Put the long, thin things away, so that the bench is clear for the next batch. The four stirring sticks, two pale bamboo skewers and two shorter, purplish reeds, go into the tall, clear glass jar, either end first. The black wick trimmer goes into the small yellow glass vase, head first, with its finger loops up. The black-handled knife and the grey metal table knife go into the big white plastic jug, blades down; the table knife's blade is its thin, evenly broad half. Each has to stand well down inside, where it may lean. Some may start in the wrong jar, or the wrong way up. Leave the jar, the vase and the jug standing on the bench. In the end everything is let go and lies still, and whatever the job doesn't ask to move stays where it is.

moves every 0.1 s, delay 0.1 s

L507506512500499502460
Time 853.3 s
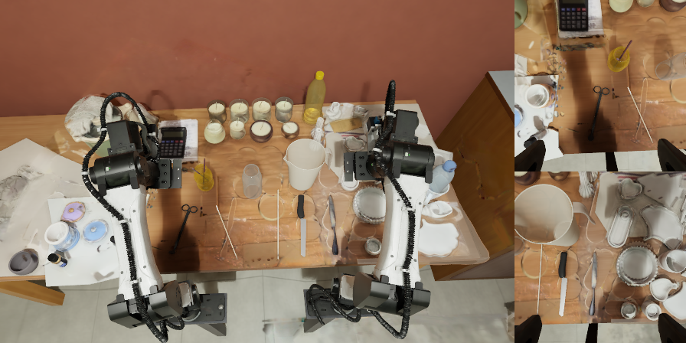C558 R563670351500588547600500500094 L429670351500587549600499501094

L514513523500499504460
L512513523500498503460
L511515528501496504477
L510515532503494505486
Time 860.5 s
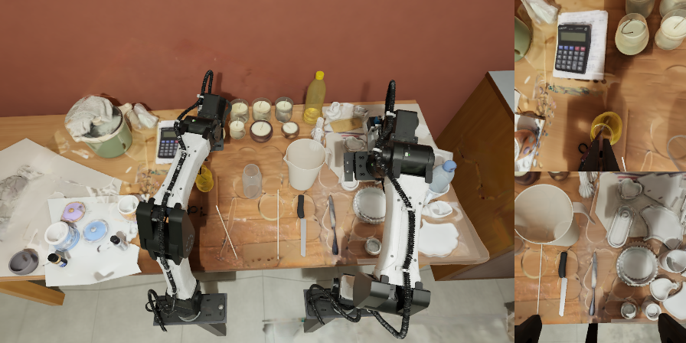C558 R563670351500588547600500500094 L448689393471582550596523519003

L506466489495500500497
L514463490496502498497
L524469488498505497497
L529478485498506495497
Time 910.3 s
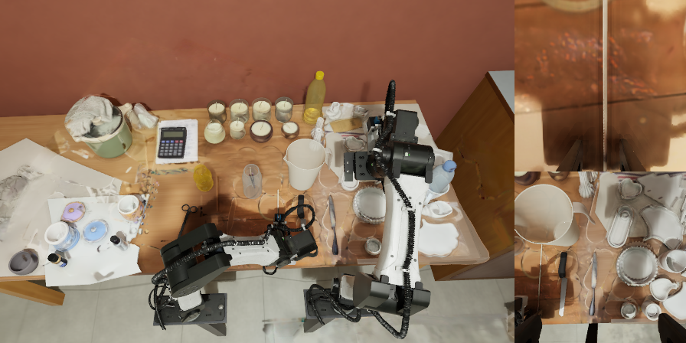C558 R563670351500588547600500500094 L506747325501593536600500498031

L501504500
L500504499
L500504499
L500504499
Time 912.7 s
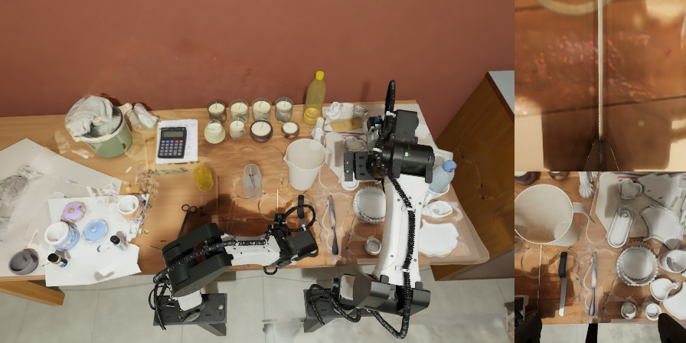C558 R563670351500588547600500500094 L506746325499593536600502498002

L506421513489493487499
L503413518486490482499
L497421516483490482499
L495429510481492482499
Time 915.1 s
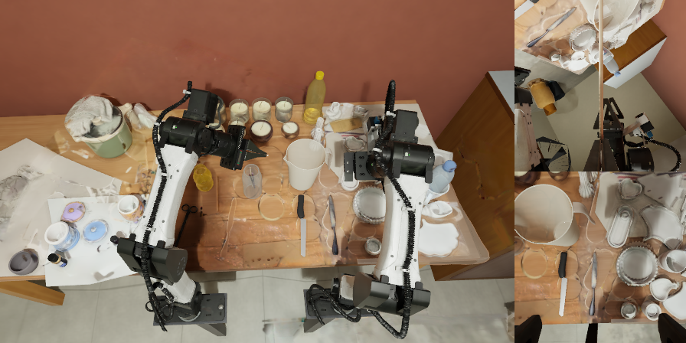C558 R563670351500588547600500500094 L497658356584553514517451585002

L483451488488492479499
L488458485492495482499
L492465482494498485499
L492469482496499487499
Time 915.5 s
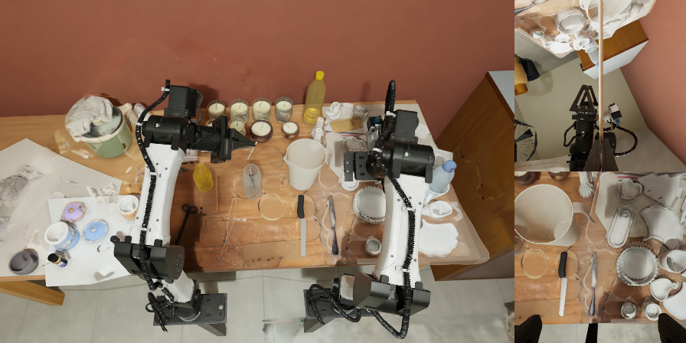C558 R563670351500588547600500500094 L492653358588544517502462593002

L490471483497499488499
L491473482497499489499
L495475481499500490499
L498476479500501492499
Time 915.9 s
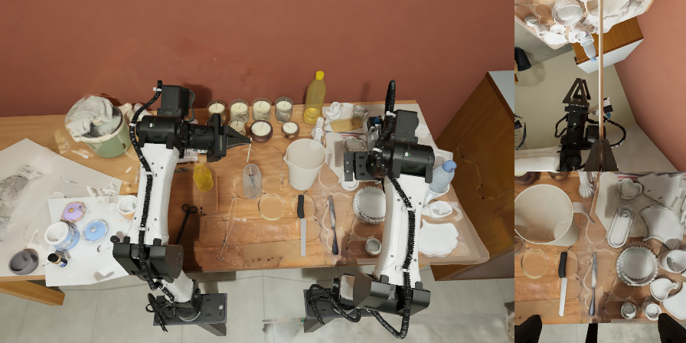C558 R563670351500588547600500500094 L490651358590540518496467594002

L499477479501502493499
L499476481503502493499
L499476481503502493498
L499478482503502494499
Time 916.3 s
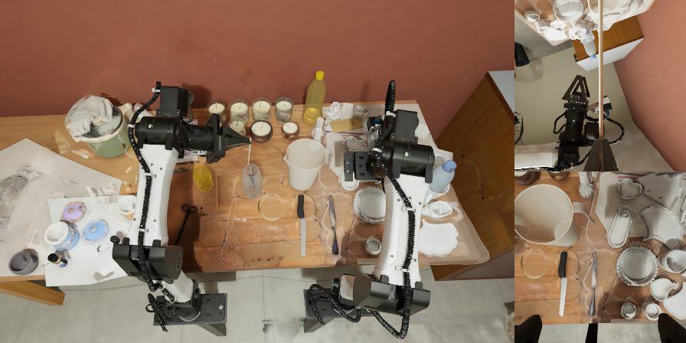C558 R563670351500588547600500500094 L490649356591538518495467594002

L499485487502502496499
L500494494
hold
L500501502
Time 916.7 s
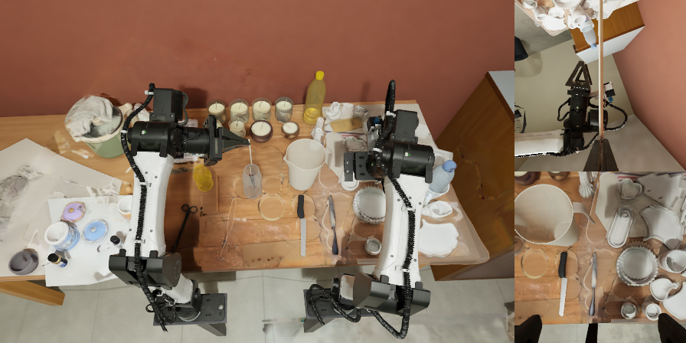C558 R563670351500588547600500500094 L490645352593534517496466594002

L500501503
L500501503
L500501503
L500501504
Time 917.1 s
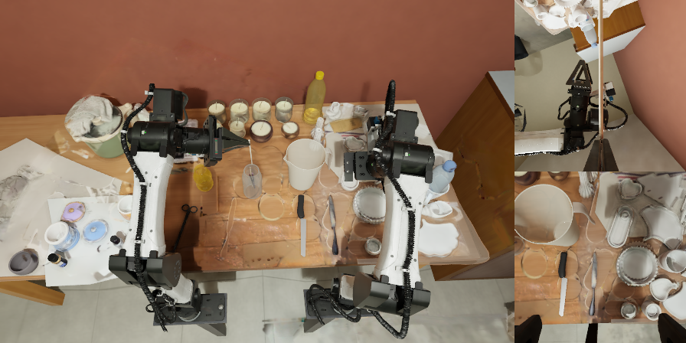C558 R563670351500588547600500500094 L490644352593534517496466594002

L500502503
L500503503
L500503503
L500503502
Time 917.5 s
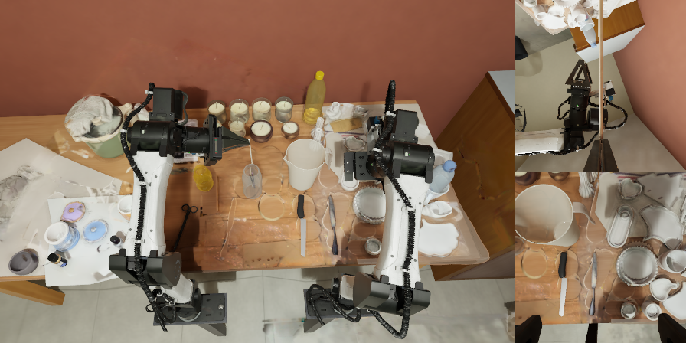C558 R563670351500588547600500500094 L490644353593534517496466594002

L500502502
hold
hold
L499506505503500500499
L499511510506500500499
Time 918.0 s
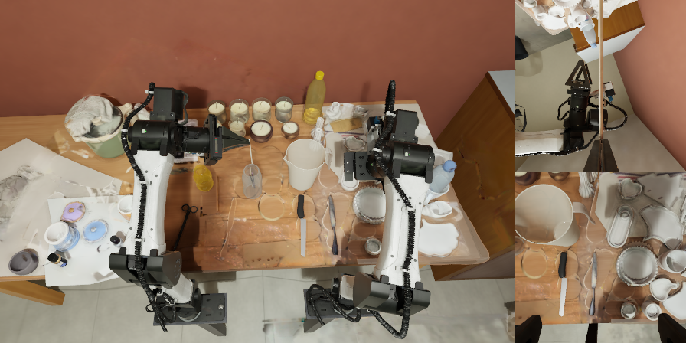C558 R563670351500588547600500500094 L490645353593534517496466594002

L499525512506500500499
L499535513506499500499
L499537509506499500499
L499532507508500500499
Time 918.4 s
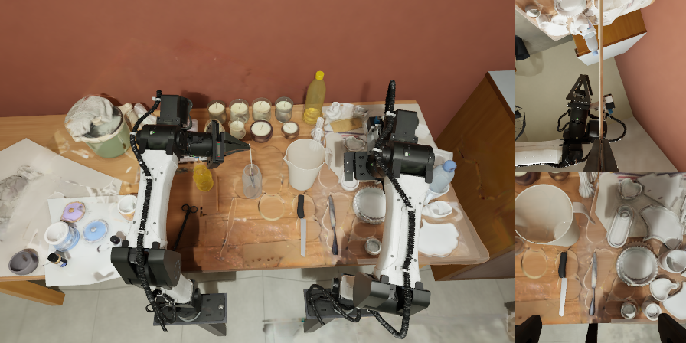C558 R563670351500588547600500500094 L490658357592535515496470595002

L499516505509500500499
L498516511504500499499
L498520516499499499499
L499521514497499499499
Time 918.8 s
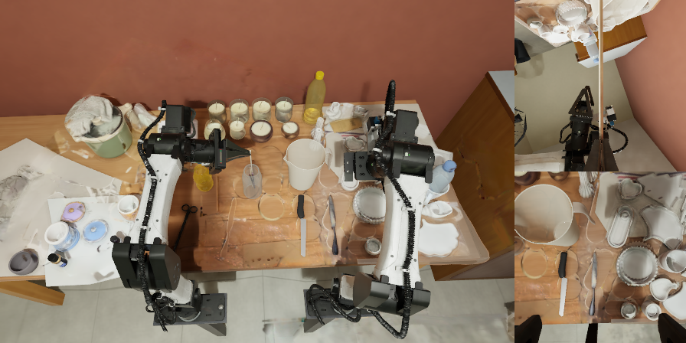C558 R563670351500588547600500500094 L489664359592535516496468595002

L500531518493500499499
L500535520491500499499
L499538522491500499499
L499531517493500499499
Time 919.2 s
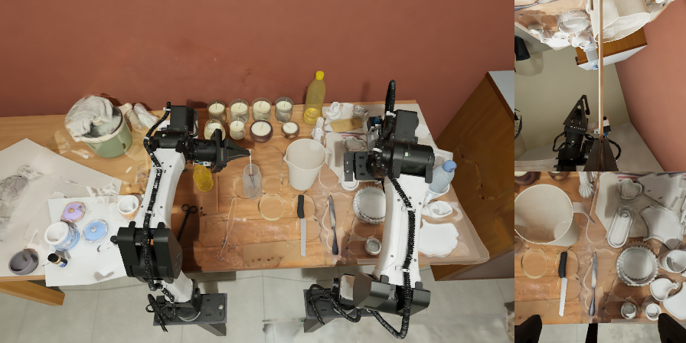C558 R563670351500588547600500500094 L489674366592537513495477597002

L500526511495500498499
L500522507496501498499
L500522507496501498499
L500521507496501498499
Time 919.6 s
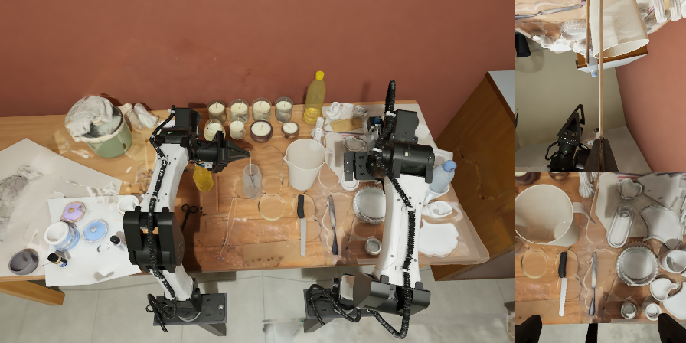C558 R563670351500588547600500500094 L488682369592538511495483598002

L501518505497500498499
L501514502497500498499
L501513502497500498499
L501513503497500498499
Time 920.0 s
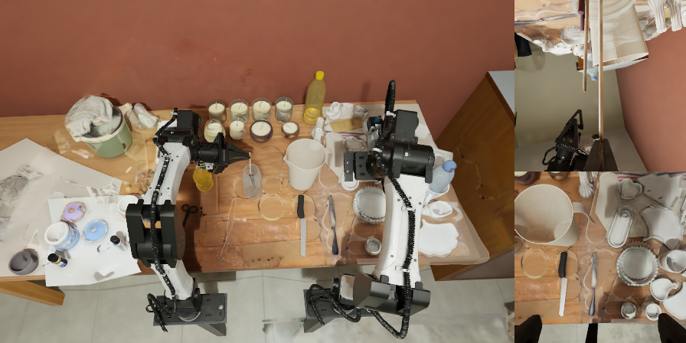C558 R563670351500588547600500500094 L488685371592538510495484599002

L501514503496500498499
L501514502496500498499
L501511501496500498499
L501509499497500498499
